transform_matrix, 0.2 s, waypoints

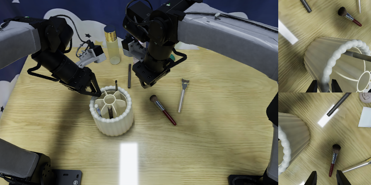R 270 24 137, 7 16 -98, 72 -69 -6, 32. L 240 183 117, -8 -54 -84, -50 -71 50, 24. Camera -73 36 616, 53 2 -85, 3 -100 -1
right matrix: 0.689 0.721 0.073 0.270 0.706 -0.690 0.162 0.024 0.168 -0.060 -0.984 0.137; gripper: 0.032
left matrix: 0.860 -0.503 -0.084 0.240 -0.464 -0.705 -0.536 0.183 0.210 0.500 -0.840 0.117; gripper: 0.024

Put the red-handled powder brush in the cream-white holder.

right matrix: 0.759 0.647 -0.068 0.269 0.649 -0.761 -0.006 0.001 -0.056 -0.039 -0.998 0.113; gripper: 0.033
left matrix: 0.862 -0.499 -0.090 0.239 -0.466 -0.709 -0.529 0.184 0.200 0.498 -0.844 0.115; gripper: 0.020
